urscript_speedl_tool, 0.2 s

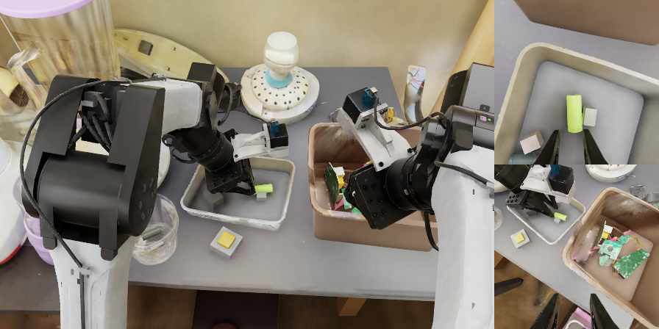R 148 475 332, -27 83 49, 88 1 48, 31. L 2 638 460, 49 87 5, 13 -2 -99, 24. Camera 665, 0 78 62, 100 0 0

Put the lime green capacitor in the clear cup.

speedl(in_tool([0.000, 0.000, 0.000, 0.00, 0.00, 0.00]), a=5) # right
rq_move(170) # right
speedl(in_tool([0.027, 0.001, 0.015, 0.00, 0.00, 0.00]), a=5) # left
rq_move(192) # left
